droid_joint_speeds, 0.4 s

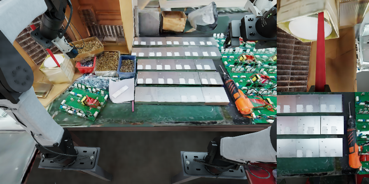R joints -12 78 99 -85 -5 -11, 274 -303 306, 45 0 -89, 0 -100 1, 92. L joints 3 100 98 -71 -40 115, 367 389 235, 19 65 -73, -96 28 -1, 12. Camera -101 -17 567, 59 5 -80, 5 -100 -3

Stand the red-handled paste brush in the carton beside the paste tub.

[0.00, 0.00, 0.00, 0.00, 0.00, 0.00, 0.00, 0.01, -0.02, -0.47, 0.44, 0.02, 0.04, 1.00]
